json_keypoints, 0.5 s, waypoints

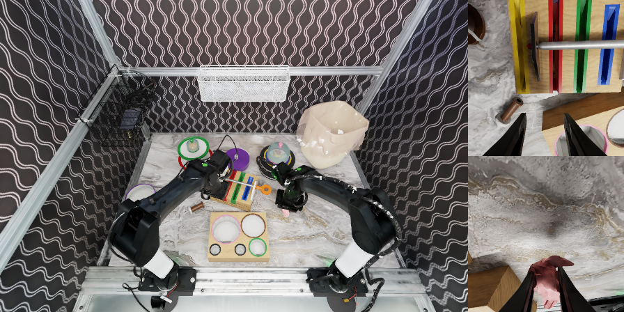R 251 -147 57, 0 1 -100, -28 -96 -1, 28. L 290 132 123, 25 -9 -97, -32 -95 0, 47. Camera -130 56 870, 63 1 -77, 1 -100 -1
{"right": {"points": [250.7, -148.5, 176.9, 257.3, -123.8, 57.2, 243.9, -169.9, 56.6]}, "left": {"points": [260.0, 142.7, 239.0, 279.1, 100.6, 123.3, 300.2, 164.1, 123.0]}}

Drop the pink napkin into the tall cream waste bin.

{"right": {"points": [333.7, -214.3, 330.3, 369.5, -181.0, 218.5, 359.5, -224.1, 211.4]}, "left": {"points": [260.1, 142.6, 239.2, 279.1, 100.3, 123.5, 300.3, 164.3, 123.2]}}
